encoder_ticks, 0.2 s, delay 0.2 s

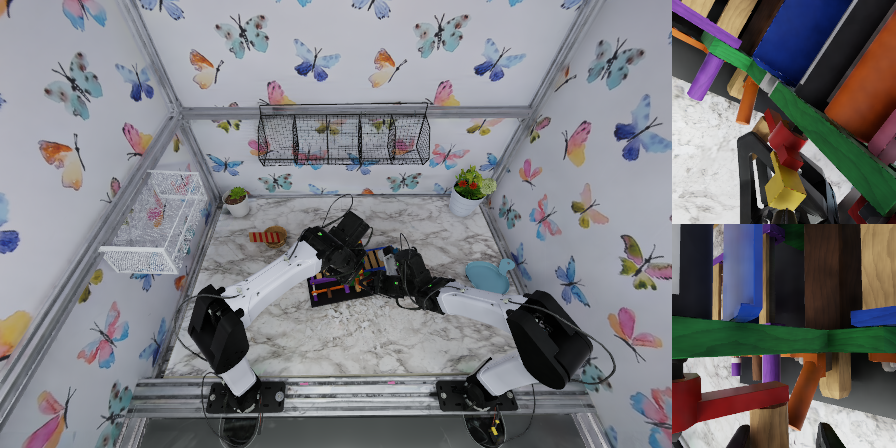R joints 35 88 41 5 -22 47, 284 -26 95, 35 72 -60, 13 -68 -73, 33. L joints -45 97 88 -54 5 -95, 283 7 188, 27 -38 -89, 68 -58 45, 0. Camera -117 68 881, 63 0 -78, -1 -100 0
2443,3048,2519,2107,1794,2578,33,1533,3147,3052,1431,2103,972,0

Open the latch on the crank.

2444,3048,2528,2112,1798,2580,34,1533,3147,3052,1431,2103,972,0
